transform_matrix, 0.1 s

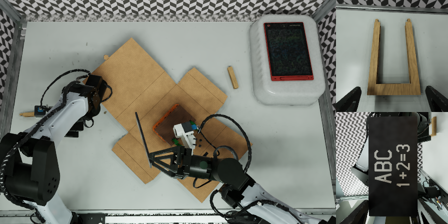R 193 38 215, 17 99 4, -13 6 -99, 68. L 336 360 38, -6 73 -68, 100 7 0, 89. Camera 155 7 851, 25 -1 -97, -1 -100 1
right matrix: 0.977 -0.133 0.167 0.193 -0.160 0.062 0.985 0.038 -0.141 -0.989 0.040 0.215; gripper: 0.068
left matrix: -0.047 0.997 -0.058 0.336 0.677 0.075 0.732 0.360 0.735 -0.004 -0.679 0.038; gripper: 0.089

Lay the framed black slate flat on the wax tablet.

right matrix: 0.977 -0.133 0.167 0.193 -0.160 0.063 0.985 0.038 -0.141 -0.989 0.040 0.215; gripper: 0.053
left matrix: -0.042 0.998 -0.055 0.337 0.678 0.069 0.732 0.361 0.734 -0.007 -0.679 0.035
